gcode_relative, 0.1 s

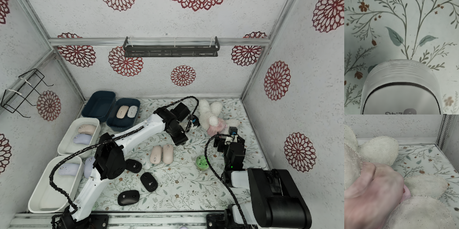R 361 -346 123, 95 -18 -24, -17 -98 7, 91. L 363 -110 96, 14 -31 -94, -92 -39 -1, 59. Camera -59 -62 796, 64 0 -77, -1 -100 0

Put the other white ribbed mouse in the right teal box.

T2 G91 G1 X10.6 Y26.6 Z5.2 A0.3 B-1.0 C3.9 S46.0
